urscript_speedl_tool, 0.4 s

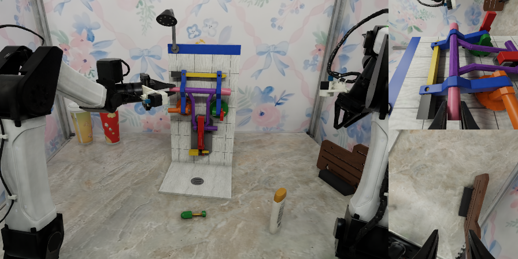R 433 263 654, -19 96 20, 87 7 49, 37. L -72 187 745, 93 0 37, 0 100 0, 15. Camera 484, 0 40 92, 100 -1 0

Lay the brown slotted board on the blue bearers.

speedl(in_tool([-0.035, 0.041, 0.009, -0.09, -0.14, 0.13]), a=5) # right
rq_move(149) # right
speedl(in_tool([0.000, 0.000, 0.000, 0.00, 0.00, 0.00]), a=5) # left
rq_move(219) # left
